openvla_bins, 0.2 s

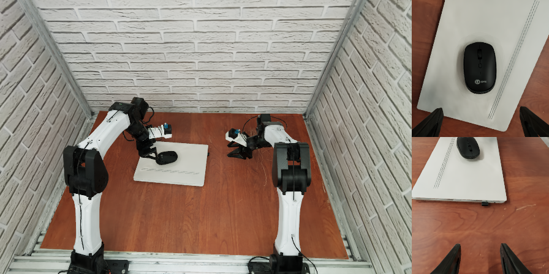R 108 58 1021, -80 30 52, 8 -81 58, 44. L -217 49 976, 31 57 76, 24 73 -64, 88. Camera 900, -2 -63 -78

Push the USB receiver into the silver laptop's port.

128 128 128 128 129 128 129 128 128 128 128 128 127 255
